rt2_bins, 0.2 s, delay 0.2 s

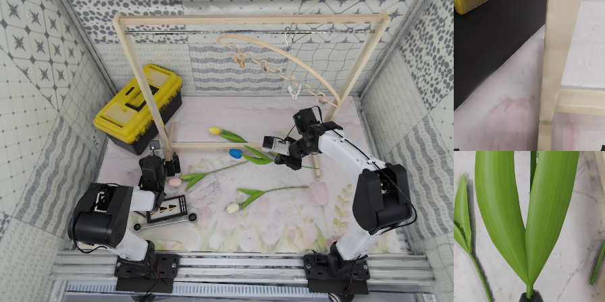R 334 -135 108, 7 48 -88, 98 -18 -2, 2. L 377 296 65, 89 10 -45, 11 -99 -2, 92. Camera -99 32 921, 51 2 -86, 1 -100 -1

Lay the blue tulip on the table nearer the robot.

0 120 110 132 130 127 116 255 128 128 128 128 128 128 0
